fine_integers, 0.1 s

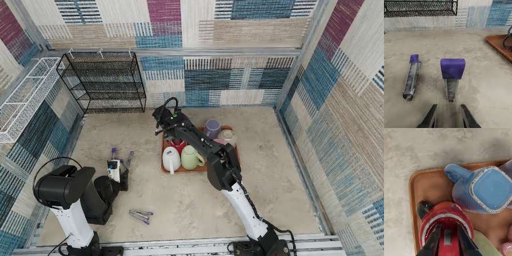R 473 -1 102, 48 -8 -87, -13 -99 1, 23. L 339 258 24, 92 -12 -38, -13 -99 0, 33. Camera -123 -58 883, 64 -1 -77, -3 -100 -2
47345,-116,10232,29892,-1905,7794,2252,33873,25840,2446,25431,-1628,17130,3314

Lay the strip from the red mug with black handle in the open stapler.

47345,-106,10232,29894,-1905,7794,2150,34058,25808,2539,25394,-1649,17177,3430
